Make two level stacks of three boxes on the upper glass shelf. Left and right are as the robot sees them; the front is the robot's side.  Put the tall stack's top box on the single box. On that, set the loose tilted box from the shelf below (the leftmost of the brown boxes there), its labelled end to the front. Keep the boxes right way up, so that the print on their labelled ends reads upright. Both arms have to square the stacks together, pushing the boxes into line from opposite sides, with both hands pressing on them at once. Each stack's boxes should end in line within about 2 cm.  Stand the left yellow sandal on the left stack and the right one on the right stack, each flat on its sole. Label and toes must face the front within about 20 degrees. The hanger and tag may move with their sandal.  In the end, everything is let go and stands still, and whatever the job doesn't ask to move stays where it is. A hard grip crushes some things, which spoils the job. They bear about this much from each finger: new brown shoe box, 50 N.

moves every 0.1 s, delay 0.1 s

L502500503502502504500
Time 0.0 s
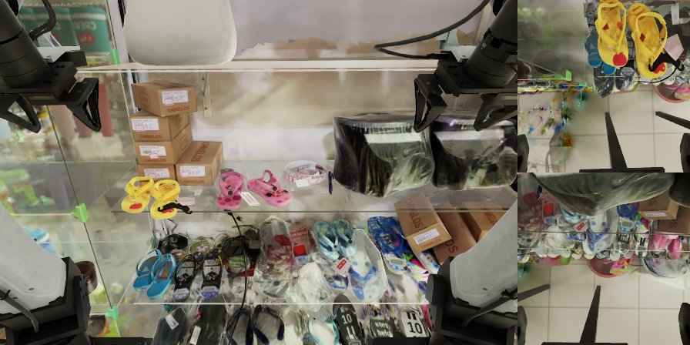C524 R577531366499590544600499503098 L422529364500588547600501497098

L503500506505505508500
L505500509508507514493
L505498508511508517493
L504498508511507519500
L502499508511506519500
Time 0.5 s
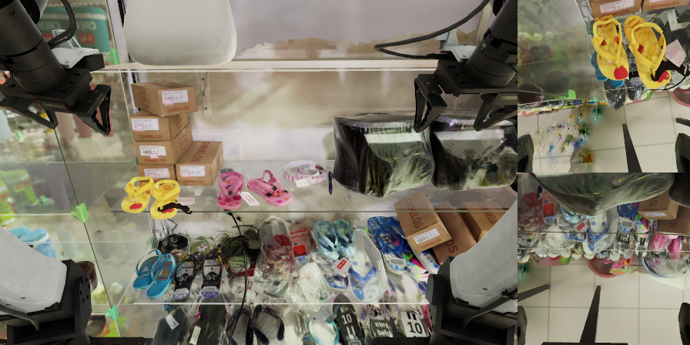C524 R577531366499590544600499503098 L425530367495583555598515485092

L501499510511506520500
L500499510511506520500
L500499510511506521500
L500498509511506522500
L501498510511506522493
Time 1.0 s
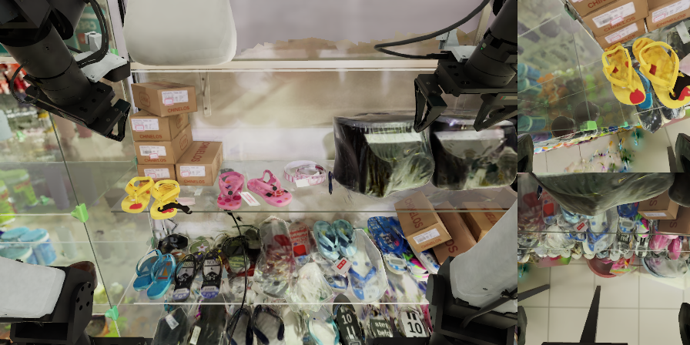C524 R577531366499590544600499503098 L429531373486571569589540477092

L501497510512506522493
L501497511512506523500
L502497510512506523500
L503497511511506524500
L504498511511506524500
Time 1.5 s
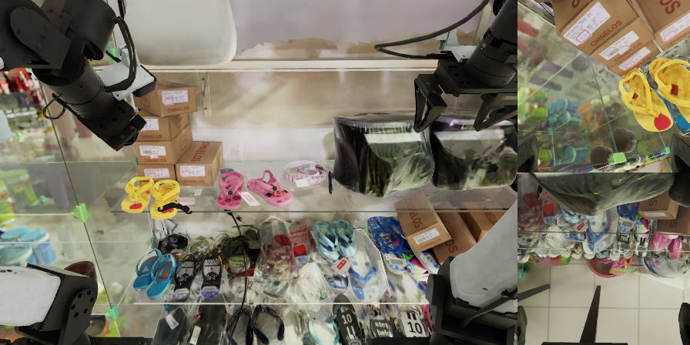C524 R577531366499590544600499503098 L434532379481554582572565475085

L505498512511506524500
L506499512511506524500
L507498514510505525493
L509499515509505526493
L511499518508505527500
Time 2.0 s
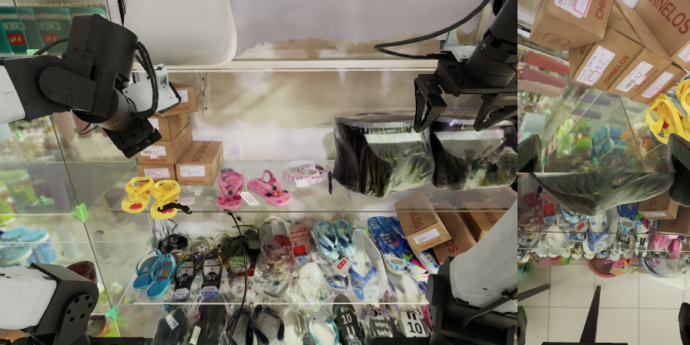C524 R577531366499590544600499503098 L440532386480532593550585482080

L512501521507505527500
L514501525506504528500
L514500525505504527500
L510502517502503522500
L509500515501502519500
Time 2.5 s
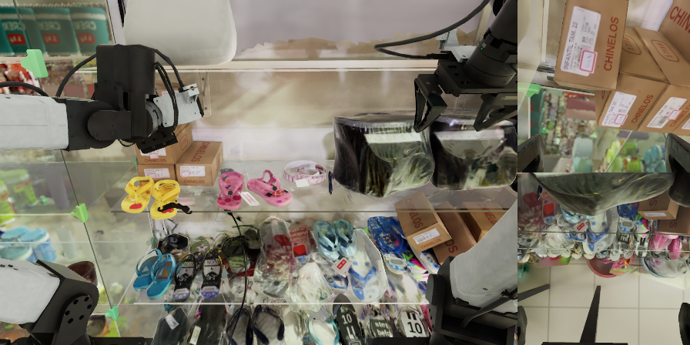C524 R577531366499590544600499503098 L446531396480513597523597492079

L508496515503502515500
L508496515503502513500
L507498512502502512500
L506499509501502509500
L505499508501502508500
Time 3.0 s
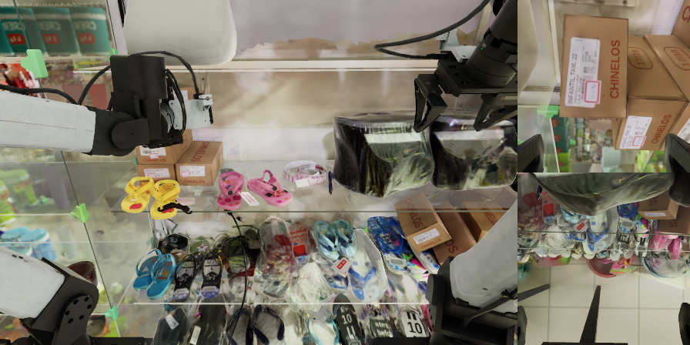C524 R577531366499590544600499503098 L449530402481505598506600496079

L505498508502502506500
L505498509502502506500
L505499509501502506500
L504498509501502505500
L503497506502502503500
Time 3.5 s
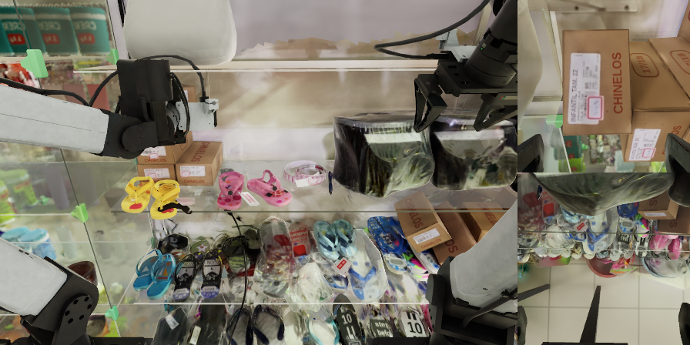C524 R577531366499590544600499503098 L451530405482502598498600498079

L502496504
L501496502
L500498502
L500498502
L500498502
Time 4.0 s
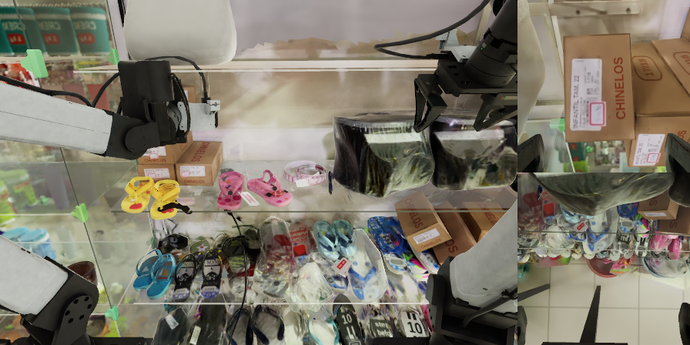C524 R577531366499590544600499503098 L451529406483501598496600499079

hold
hold
hold
hold
hold
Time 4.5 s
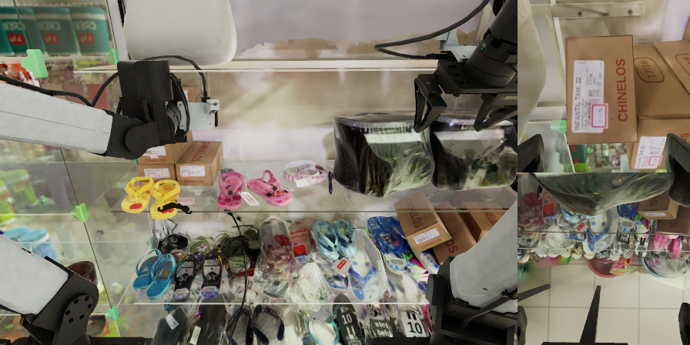C524 R577531366499590544600499503098 L452529406484500599497600499079

L499499508500500500510
L498499516500500500510
L498498521500500500505
L499490523
L500482524504501498500
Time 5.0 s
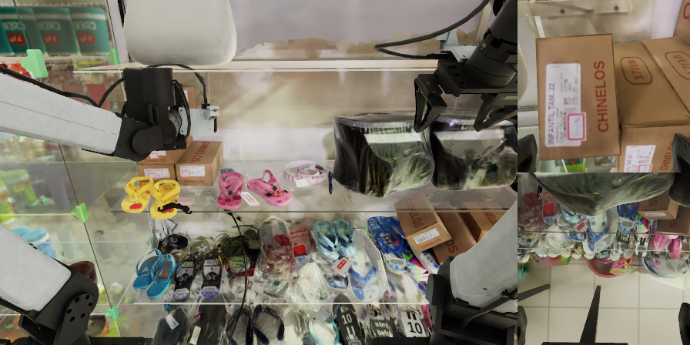C524 R577531366499590544600499503098 L450533411482503598495600496088

L500480524505501498500
L501483523504501498500
L501484523503501499500
L501484516503502499500
L502484508504501499500
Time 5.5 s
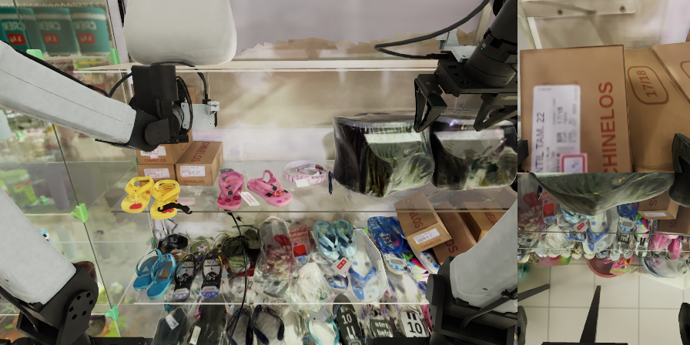C524 R577531366499590544600499503098 L449532420482503598495600496088

L502484504504501498500
L502485503503500499500
L502486503503500499463
L501486503503500499463
L501492501501500499483
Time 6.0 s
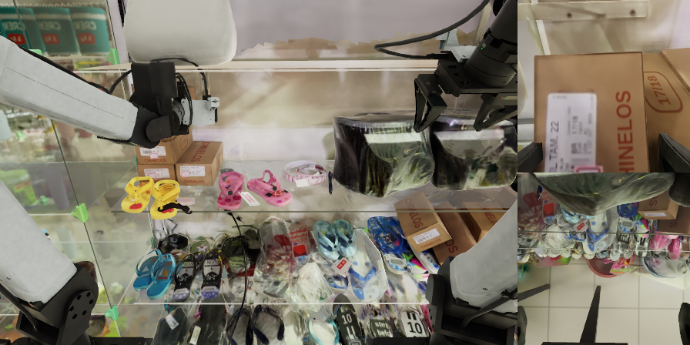C524 R577531366499590544600499503098 L449530422483500599496600499063

L500498500500500500494
L500495500501500499494
L500495500501500499494
L500491496503500501504
L500486492505500502500
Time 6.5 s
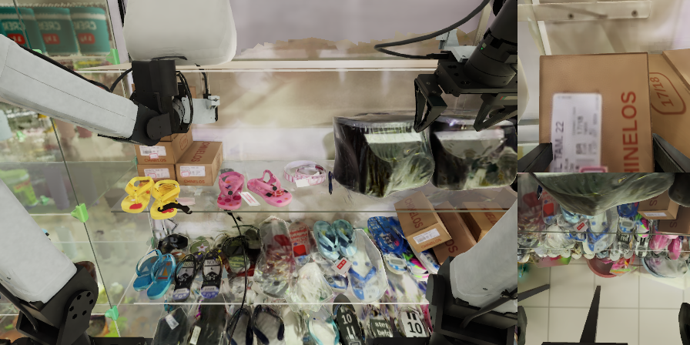C524 R577531366499590544600499503098 L450530422483501599496600499058

L500487480505500502500
L499489469504500502500
L503493468503506501500
L507499475501510501500
L513506485499517501500
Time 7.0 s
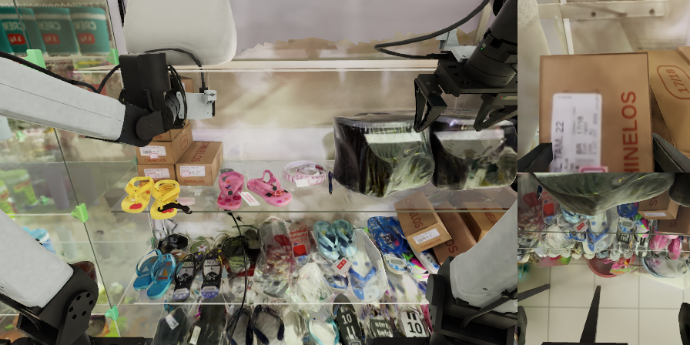C524 R577531366499590544600499503098 L449524415486495599495600504058

L520508492499523502500
L523507494499527501500
L525506494499529501500
L527506492499531500500
L529505491500532499500
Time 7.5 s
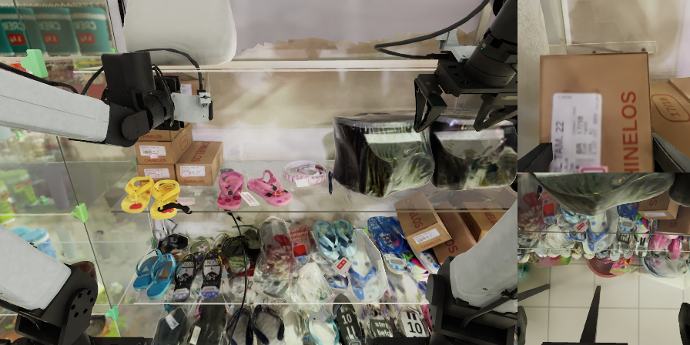C524 R577531366499590544600499503098 L454525415511497599495600503058

L530505490499532499500
L530505490499532499500
L527515493499528499500
L523524497500523499500
L517535498500516500500
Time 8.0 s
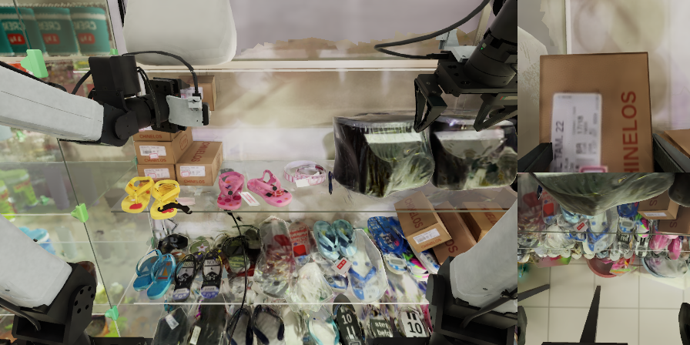C524 R577531366499590544600499503098 L461526415543496590498600505058

L510550499497510500500
L505558500495505501500
L501556501495503500500
L499541499496501500500
L495536498496501500500
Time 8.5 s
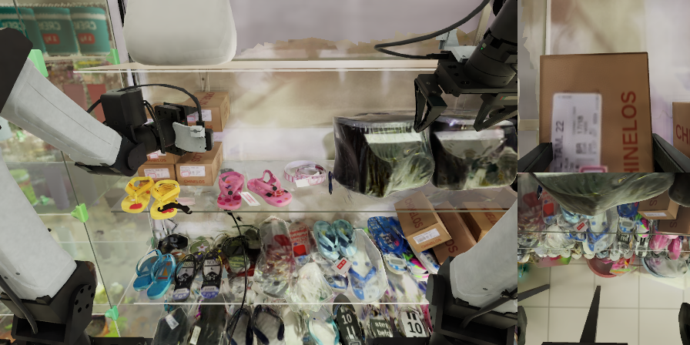C524 R577531366499590544600499503098 L465541417553495585499600507058

L493530496
L492531496
L495531495496501500500
L495526494496501500500
L495521493497501500500
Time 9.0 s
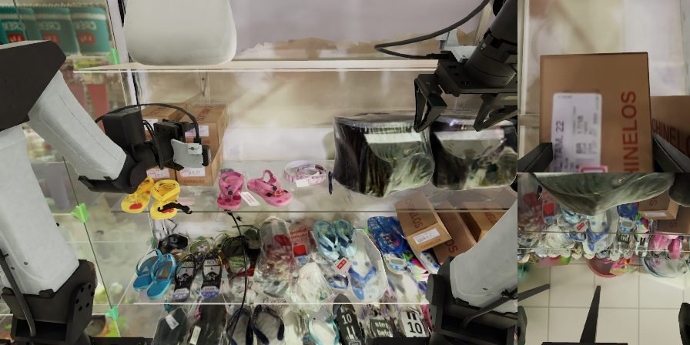C524 R577531366499590544600499503098 L462549418553496585498600506058

L495519493
L495519493
L496519493497501500500
L495519493
L496517493
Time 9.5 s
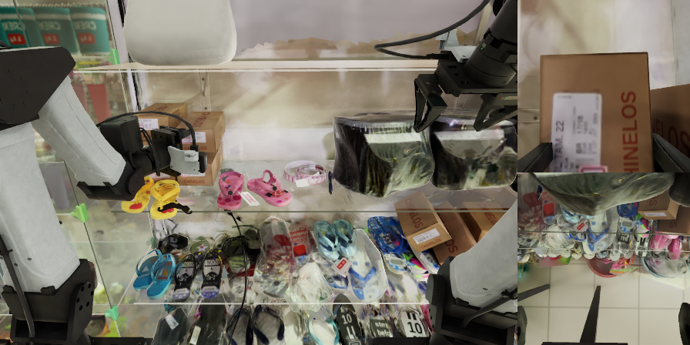C524 R577531366499590544600499503098 L460553418553496585498600506058

L498515493
L500513493
L500511492
L500510492
L499510493
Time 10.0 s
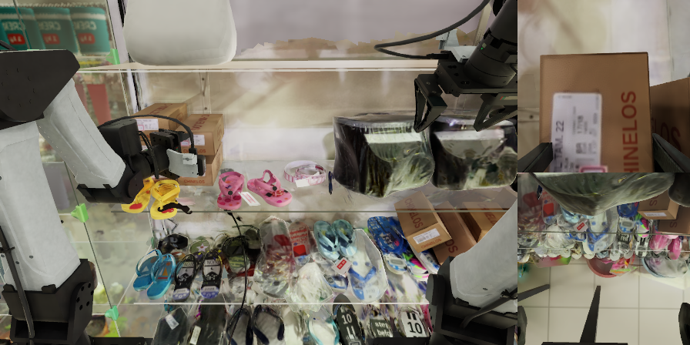C524 R577531366499590544600499503098 L459554418553496585498600505058

L499510493
L500507495
L500504497
L500502499
hold
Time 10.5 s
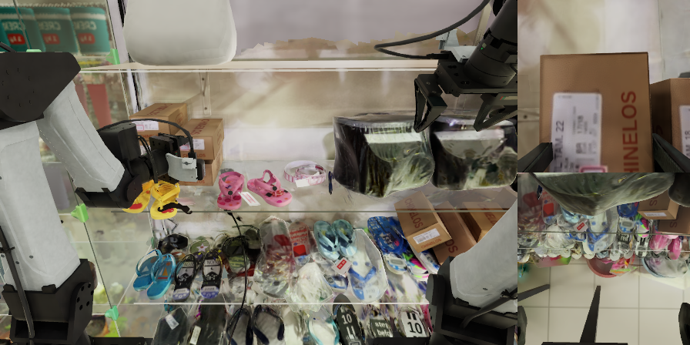C524 R577531366499590544600499503098 L459557416553498585498600504058

hold
hold
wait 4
R505512500501503502493 L499503500
R510524501503507505493 L499507500499501500500
R512533501504509508500 L498511500497502501500
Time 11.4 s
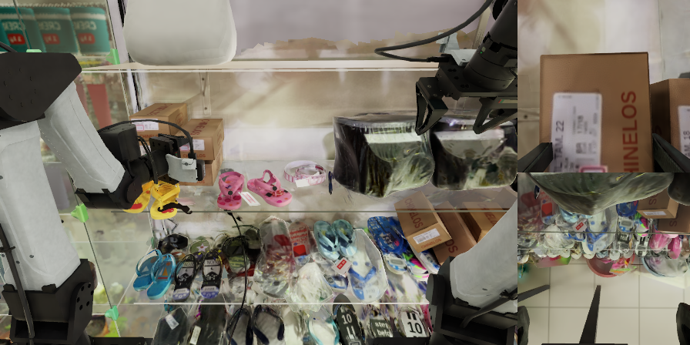C524 R578534366500590544600500501093 L459557416553498585499600504058

R510533501505508509500 L498512500497502501500
R508533502506508510492 L499507499
R508533504506507510492 L501505499
R508533504506507511500 L501501499500501501514
R508533504507507511500 L500500500500501501510
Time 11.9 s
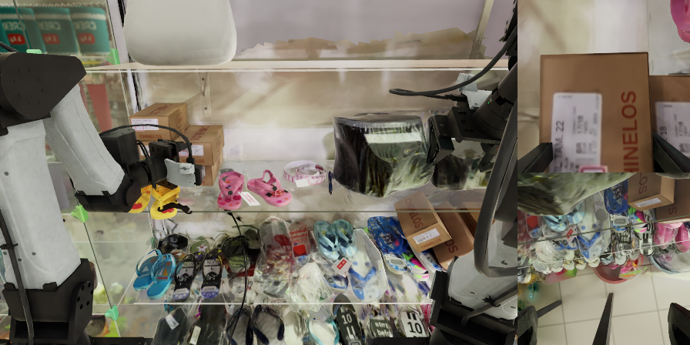C524 R586549366499588548598509485084 L458560416555500584498600501060

R508533504508507511492 L500500500496501504513
R507532505508507510492 L500499500491500507507
R507532506508506511500 L498496498490500508505
R507532506509506511500 L496495496491499509500
R507533506509507512500 L489491487498499506500
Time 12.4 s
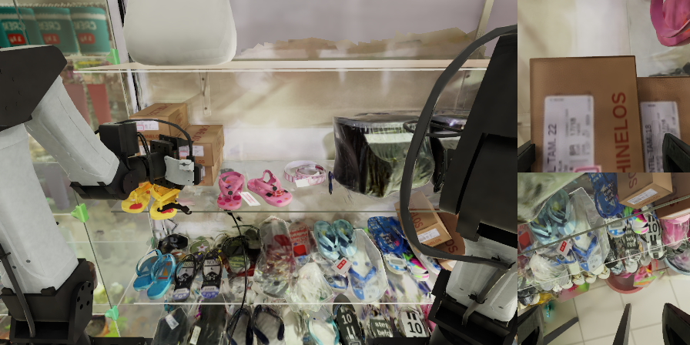C524 R593565368498583555594520474077 L458562415555514582493599488076

R506533506509507512500 L482487478504499503500
R506533507509507513500 L474488477505496501488
R507533507509507513500 L472488479504494500488
R506533507510506514500 L469485486504489499481
R505533508511506514500 L466485491504486499487
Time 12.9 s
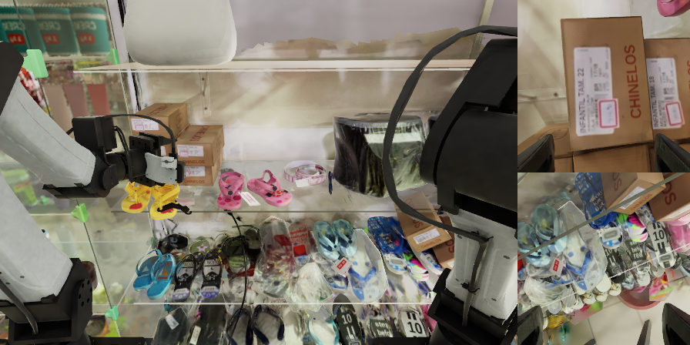C524 R600580370497577564589532466077 L448557409549512587491599491061

R504533509512505514500 L463487494503483498485
R504532509512505515500 L460488496502481497491
R503533509512504515500 L457489496502479497488
R502532510512504515500 L455489496502478497492
R501531512513503515500 L455490495502477496485
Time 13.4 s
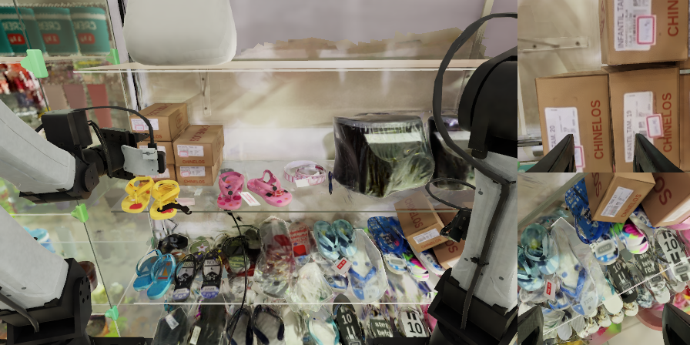C524 R606595373496566575582545465077 L434549406530504595493600498037

R500531513513502516500 L454490494502477496489
R499530515513502516500 L459491494502479496495
R499529517513501517500 L464493494501482496500
R498527521513500517500 L477498495500487497500
R498525524513499516500 L486500497500492498500
